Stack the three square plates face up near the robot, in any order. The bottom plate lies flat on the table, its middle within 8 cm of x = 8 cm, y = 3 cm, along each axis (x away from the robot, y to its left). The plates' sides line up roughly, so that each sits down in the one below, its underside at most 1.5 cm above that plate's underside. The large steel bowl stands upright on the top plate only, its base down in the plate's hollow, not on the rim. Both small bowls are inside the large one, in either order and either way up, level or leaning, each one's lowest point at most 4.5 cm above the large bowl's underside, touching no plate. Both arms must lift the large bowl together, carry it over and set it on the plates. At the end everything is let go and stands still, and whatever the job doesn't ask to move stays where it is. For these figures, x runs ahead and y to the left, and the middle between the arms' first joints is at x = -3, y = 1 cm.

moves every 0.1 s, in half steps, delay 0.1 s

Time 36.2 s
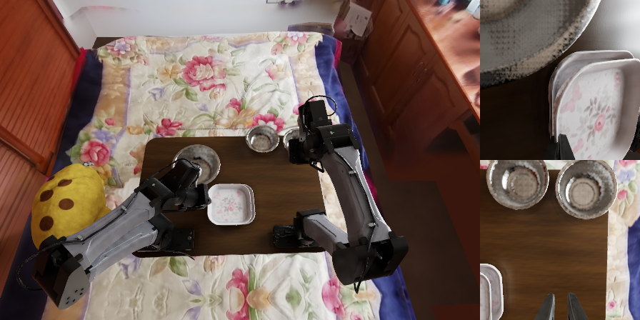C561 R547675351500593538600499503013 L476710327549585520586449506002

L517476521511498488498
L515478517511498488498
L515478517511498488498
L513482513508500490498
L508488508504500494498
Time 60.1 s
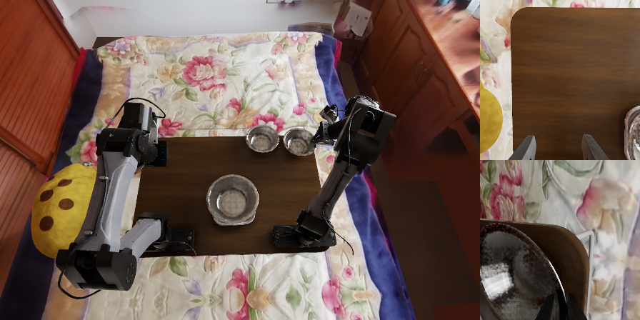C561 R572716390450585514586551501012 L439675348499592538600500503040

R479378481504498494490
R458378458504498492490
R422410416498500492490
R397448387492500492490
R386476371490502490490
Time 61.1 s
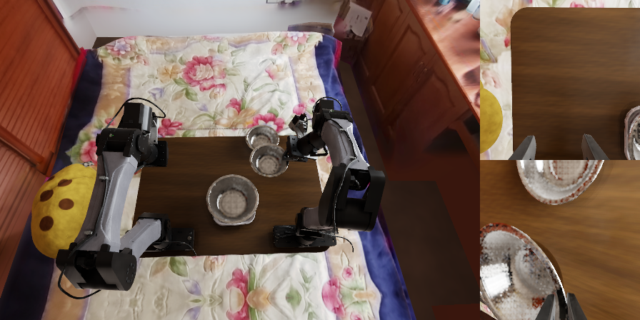C561 R534693354456589510590543509012 L439675348499592538600500503040

R408490410505520480490
R410490416505524482490
R425504437507530484490
R436520457509534488490
R460528488510536490490
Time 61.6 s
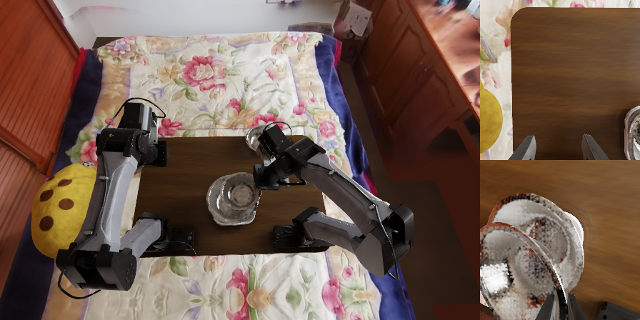C561 R513693329466594504593534514012 L439675348499592538600500503040

R473524515516534497490
R484508535518530501490
R490500540518522503490
R492494538518516505490
R492494536516510503490
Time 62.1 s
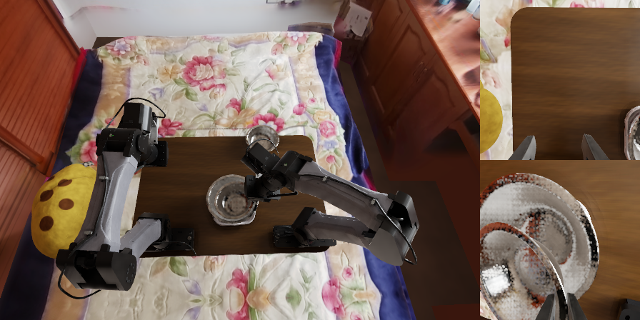C561 R510697327469595508595531504012 L439675348499592538600500503040

R495494532516508503490
R495492532516506503490
R495492526514506501490
R497494518510504500490
R499496512506502500490
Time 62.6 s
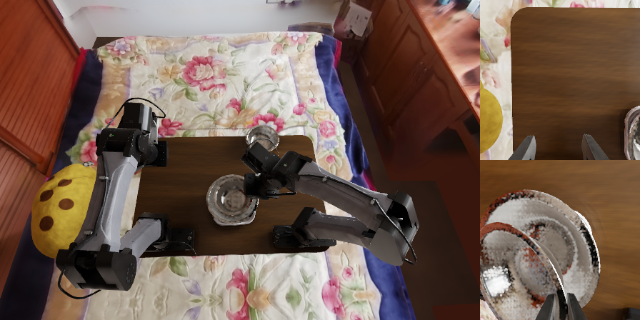C561 R510697330469594514595531502012 L439675348499592538600500503040

R500496506
hold
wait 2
R498506500
R498516502
R498536504
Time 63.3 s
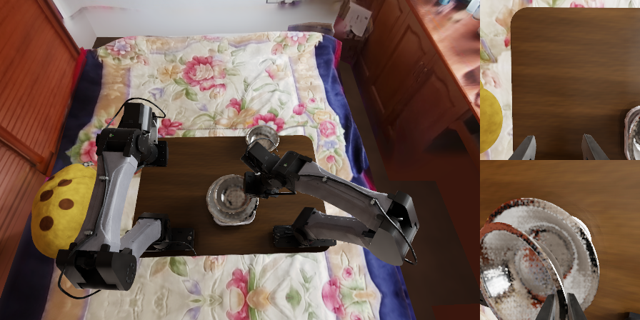C561 R510697331469594515595531502012 L439675348499592538600500503040

R502552502
R502550502
R498540504
R494526506
R494520504
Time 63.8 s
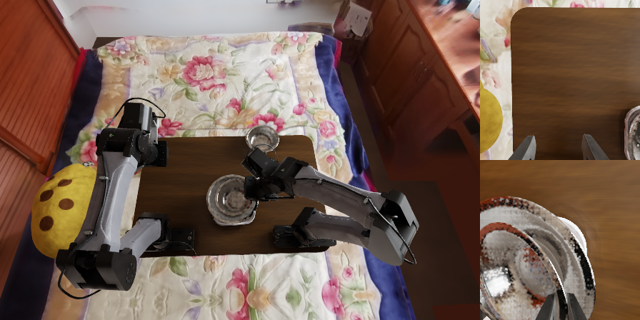C561 R510704331469594516595531502012 L439675348499592538600500503040

R496514502
R498510500
R500510498
R502510496
R502510496
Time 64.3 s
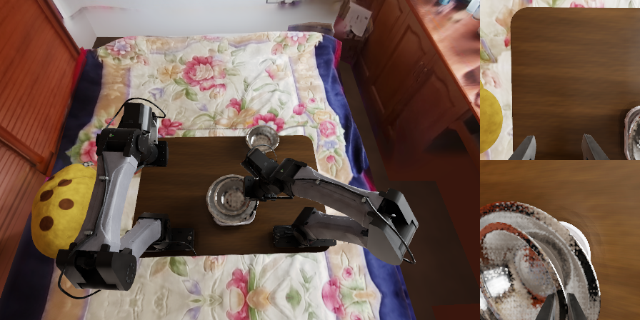C561 R509705332468593517595532502012 L439675348499592538600500503040

R502510496
R500506496
R500502496
hold
hold
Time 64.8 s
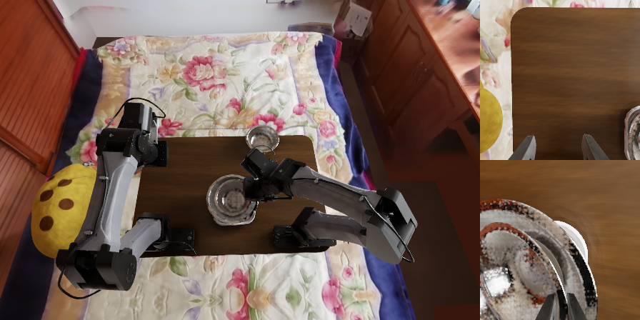C561 R510706331469594516595531503012 L439675348499592538600500503040

R500494496500500502514
R504490496500500500508
R508466494500500500506
R512442493
R524422511498500502500
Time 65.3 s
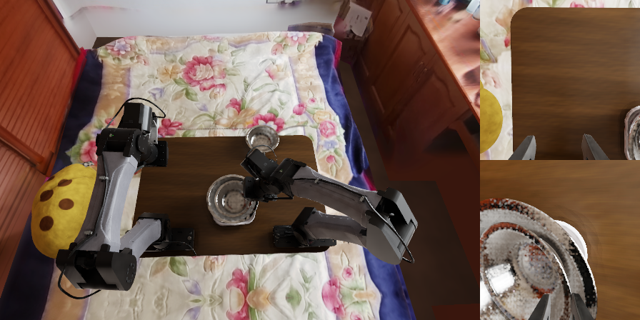C561 R510705331469594516595531503020 L439675348499592538600500503040

R531416529498498504500
R553450560492496504500
R563482579486488505500
R566508597484482507500
R553516604483472513500
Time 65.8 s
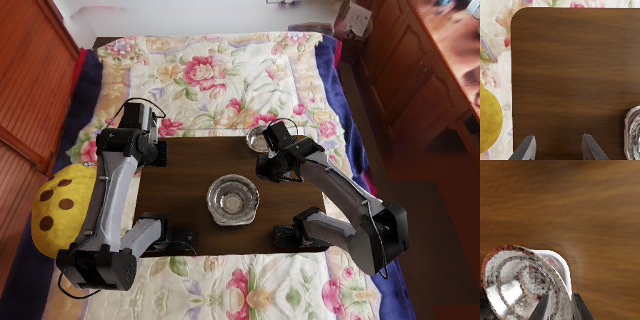C561 R521696346468593518594534493020 L439675348499592538600500503040

R545510612489468520500
R543498624497470524500
R542498630499472524500
R544502628497476522500
R543506616491478520500
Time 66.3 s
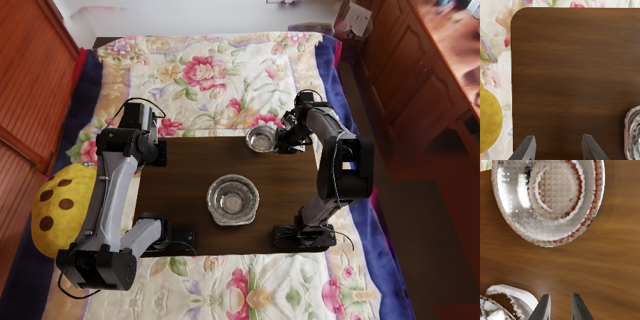C561 R535703374461592507592540496020 L439675348499592538600500503040

R541506604487482519500
R527502569487484517500
R514498537485488517500
R496492498485490515500
R487490483485494513500
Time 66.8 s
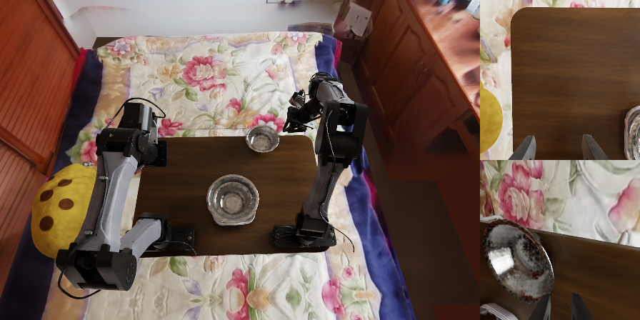C561 R545706397455589504589545503020 L439675348499592538600500503040

R483490475485496511500
R485490479486498509500
R485492481488498509500
R487492483488500509500
R487494483490500508500
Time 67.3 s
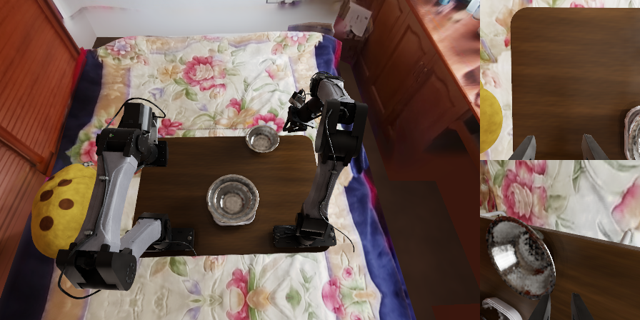C561 R545705396453588501588547504020 L439675348499592538600500503040

R491496486490500506500
R494498490494500504500
R496500496
hold
hold
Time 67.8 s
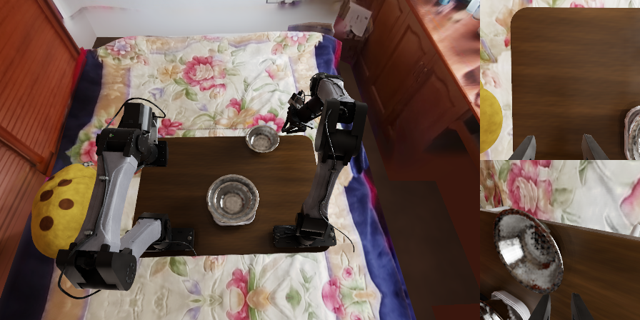C561 R543705394450587497587550502020 L439675348499592538600500503040

hold
hold
R492514500500500498518
R484524499500500498518
R472548499500500498510
R460570500
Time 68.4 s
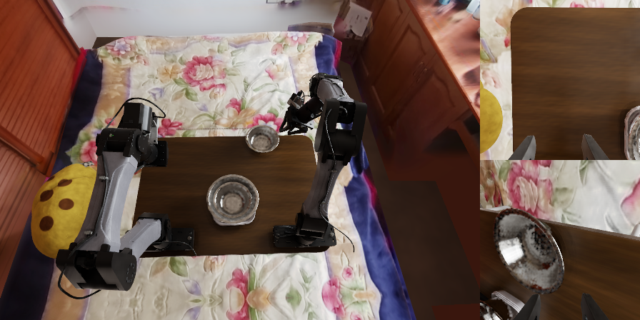C561 R543706394450587497587550502037 L439675348499592538600500503040

R464566504
R475552511504504498500
R489530516506506498500
R497516516506506498500
R498512510504504498500
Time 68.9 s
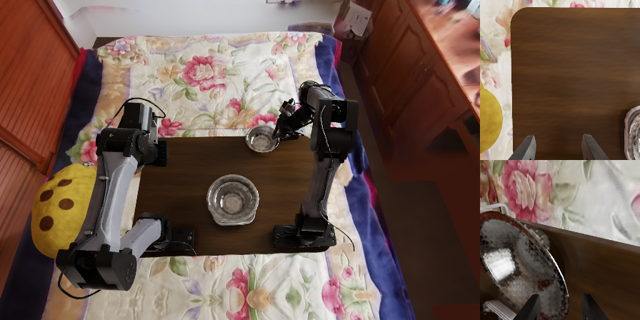C561 R537714393450587495587550503037 L439675348499592538600500503040

R498512506
R498512504
R498512504
R498512502
R500508502
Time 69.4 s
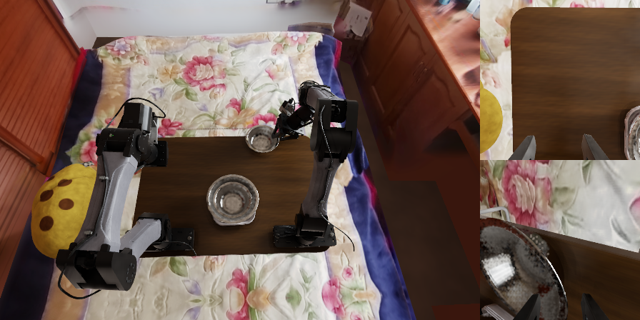C561 R537715394451587496587550502037 L439675348499592538600500503040

R500504502
hold
hold
hold
hold
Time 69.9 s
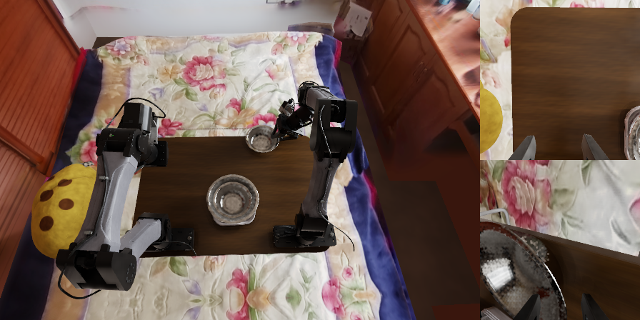C561 R537716394451587497587549502037 L439675348499592538600500503040

R502500498500500500462
R502500498500500500462
R502500498500500500484
R502502498500502498490
R504502498500502498490
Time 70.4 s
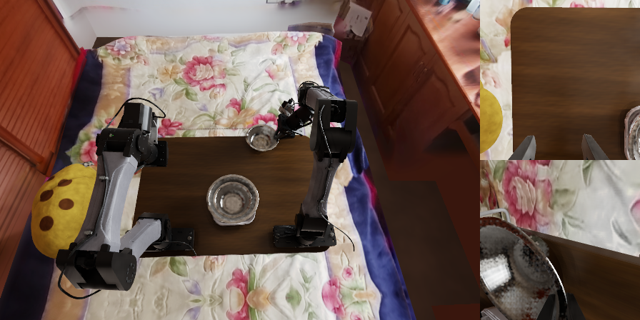C561 R536715394450587497587550502010 L439675348499592538600500503040

R502500498500500500490
R504488496
R504474496
R502438494
R500404494
R491384472500500496490
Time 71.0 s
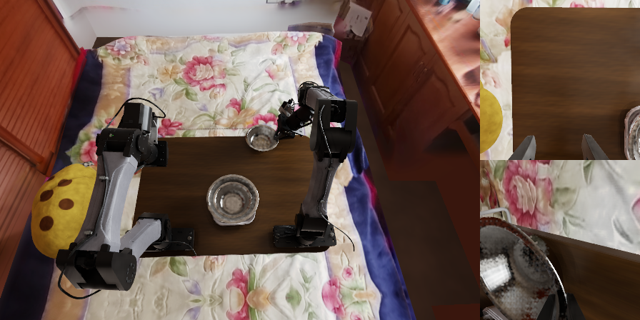C561 R536714393450586495586550501010 L439675348499592538600500503040

R482372453506500492490
R462388406504500490490
R448416370503500488490
R443446345497502486490
R445456351499504484490
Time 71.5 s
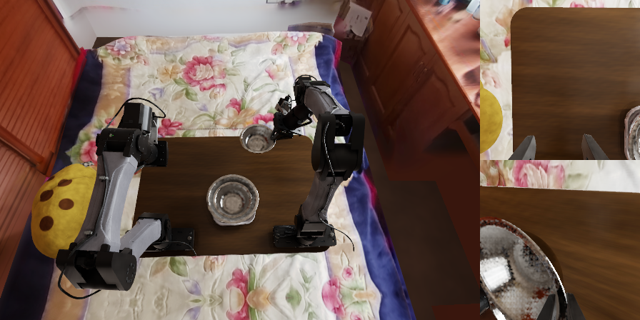C561 R528698375455589495589546504010 L439675348499592538600500503040

R448458364503506484490
R450460370505508484490
R450464372507510484490
R452468372505512484490
R461484388505514486490
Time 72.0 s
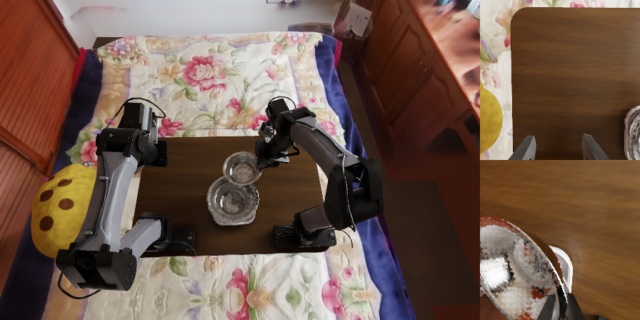C561 R514693345463593495592537509010 L439675348499592538600500503040

R470502405503518488490
R487516441502520490490
R493516474504520494490
R494502506510518500490
R493490518514512505490
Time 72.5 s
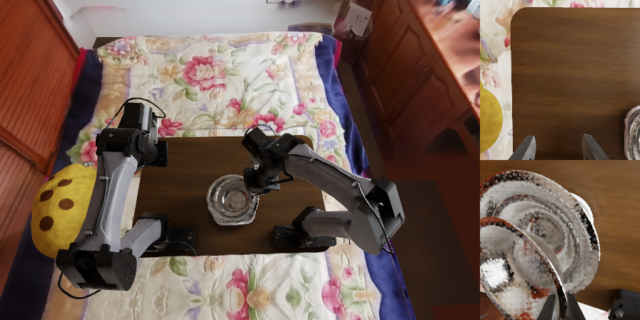C561 R511697328471595491596529503010 L439675348499592538600500503040

R491482520514506507490
R493482520514504507490
R493482518514502507490
R493482518514502507490
R495484514512502505490
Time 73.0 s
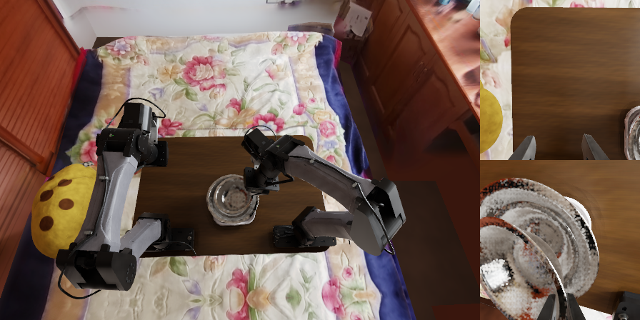C561 R510697330470595494595530502010 L439675348499592538600500503040

R496490510508502502490
R496494508
R496494506
R498494504
R496494502
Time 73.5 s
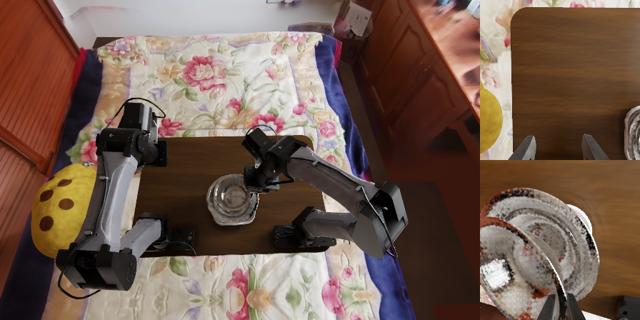C561 R510696331469595498595531502010 L439675348499592538600500503040

R496494502
R496494502
R498494504
R498496502
hold
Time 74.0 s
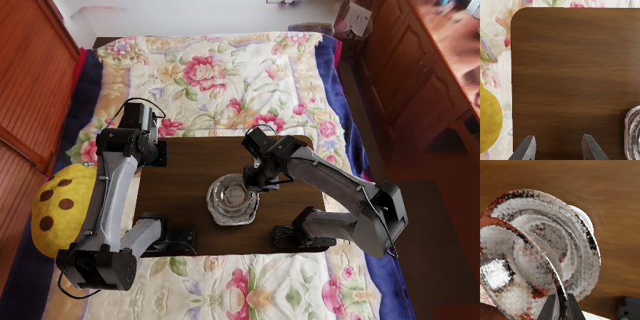C561 R510695331469595498595531502010 L439675348499592538600500503040

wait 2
R500510498
R500520498
R498538498
R500558494
R504562492
R504554494
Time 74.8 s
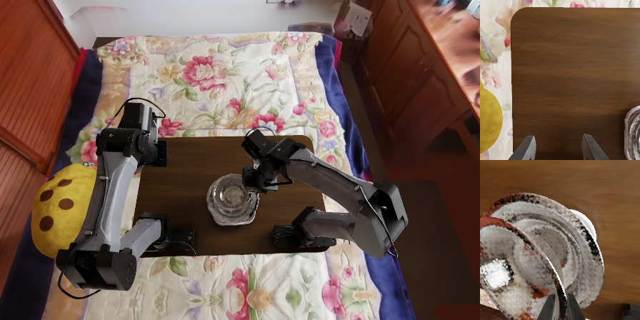C561 R509700331468595499595532502010 L439675348499592538600500503040

R502540498
R502536496
R504530494
R506528492494500496490
R508526490494500496490
